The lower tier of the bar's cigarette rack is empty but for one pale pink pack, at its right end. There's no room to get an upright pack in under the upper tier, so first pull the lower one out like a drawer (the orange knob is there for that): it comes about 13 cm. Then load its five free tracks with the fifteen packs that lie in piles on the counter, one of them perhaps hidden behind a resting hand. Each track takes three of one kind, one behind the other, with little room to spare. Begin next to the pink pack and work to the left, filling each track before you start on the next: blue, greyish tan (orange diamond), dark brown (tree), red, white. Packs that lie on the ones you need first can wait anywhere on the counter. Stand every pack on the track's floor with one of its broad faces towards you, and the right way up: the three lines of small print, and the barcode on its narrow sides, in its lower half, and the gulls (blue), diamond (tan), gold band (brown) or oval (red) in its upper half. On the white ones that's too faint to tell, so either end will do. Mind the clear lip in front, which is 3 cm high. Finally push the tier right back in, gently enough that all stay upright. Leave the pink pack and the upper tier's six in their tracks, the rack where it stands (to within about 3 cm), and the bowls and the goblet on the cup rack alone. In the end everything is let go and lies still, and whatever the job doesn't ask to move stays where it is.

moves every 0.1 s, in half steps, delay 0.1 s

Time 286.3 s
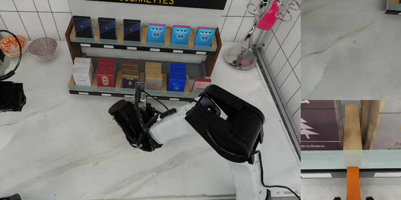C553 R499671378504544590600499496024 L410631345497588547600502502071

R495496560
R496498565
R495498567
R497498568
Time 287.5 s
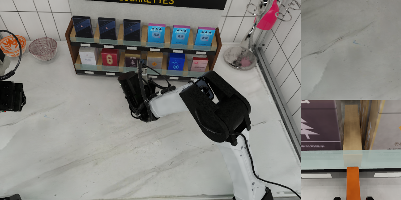C553 R500671404505544590600498496024 L409631345497588547600502502071

R497496532
R497496525
R498496518
R496496512
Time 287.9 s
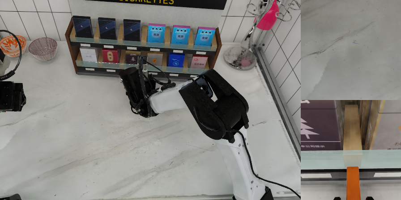C553 R500671407505544590600498496024 L409631345497588547600502502071

R496496512
R496496512
R496496512
R498496511
R497496505
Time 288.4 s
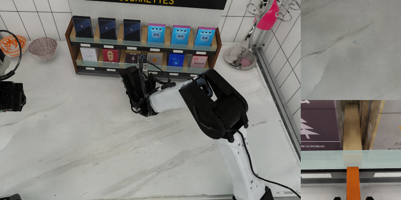C553 R500671408505544590600498496024 L409631345497588547600502502071

R496496502
R496496502
R497496501
R497498501
R497498501
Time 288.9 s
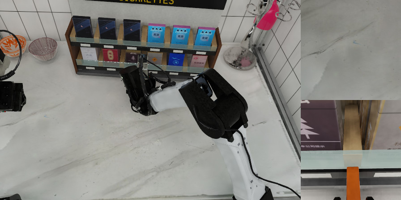C553 R500671409505544590600498496024 L409631345497588547600502502071

R497498501
R497498501500500500517
R497498501500500500517
R497498501502500501513
R499504494
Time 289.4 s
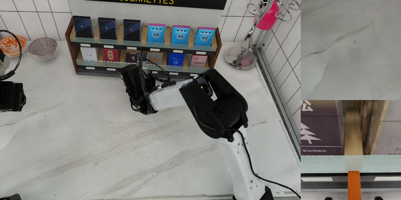C553 R500670410505543590600498496039 L409631345497588547600502502071

R499506494
R499506494
R501506496
R501506496
R505506493497502501500
R505504489
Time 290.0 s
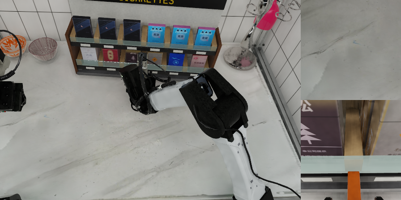C553 R500670409505543590600497496039 L409631345497588547600502502071

R510490475492502497500
R511476459488504492500
R513438431483504493500
R509392409481504496500
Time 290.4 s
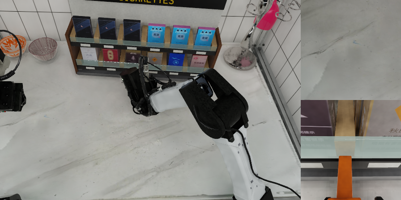C553 R502673406507548587600494495040 L409631345497588547600502502071

R503360400484504501500
R496354400487504505500
R494390418491502506500
R493420437494500505500
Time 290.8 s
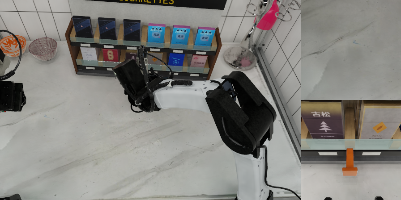C553 R500654393505554584600497496040 L409631345497588547600502502071

R502452462
R506464480
R507466490
R503462495
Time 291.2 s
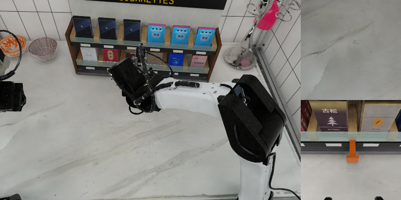C553 R499650387504557582600497497040 L409631345497588547600502502071

R502460497
R501460496504502505500
R499460497504502505500
R497468501505502503500
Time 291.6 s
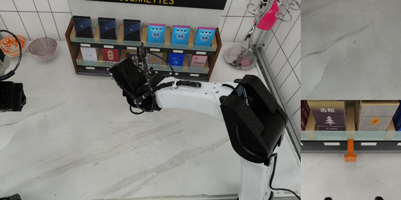C553 R499649387505557582600497496040 L409631345497588547600502502071

R498484499
hold
R501508498
R500508500
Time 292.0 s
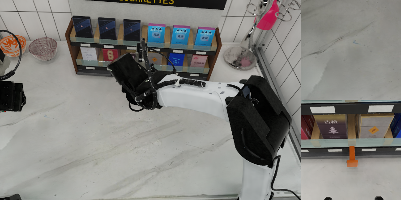C553 R499645387504555583600499496040 L409631345497588547600502502071

R500506500
R500506500
R500506500
R500506500
R500506500
R500506500
R500506500
R500506500
R500506500
R500506500
R500506500
R500506500
R500506500
R500506500
R500506500
R500506500
R500506500
R500504500
R500504500
R500504500
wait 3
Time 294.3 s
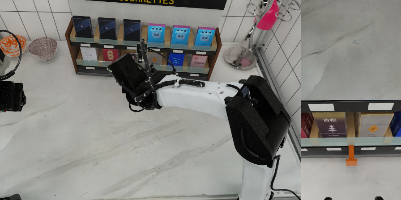C553 R499645387505555583600498496040 L409631345497588547600502502071

done
